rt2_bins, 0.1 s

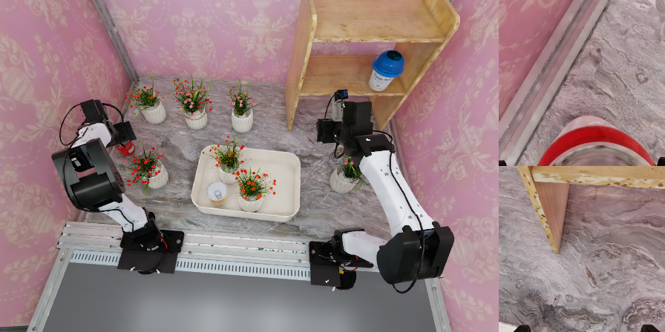R 345 -235 240, 76 14 -64, 18 -98 0, 66. L 337 501 92, 48 28 -83, 50 -87 0, 91. Camera -193 -15 902, 49 2 -87, 7 -100 1

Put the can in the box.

0 128 128 128 128 128 128 71 129 128 127 128 128 128 0
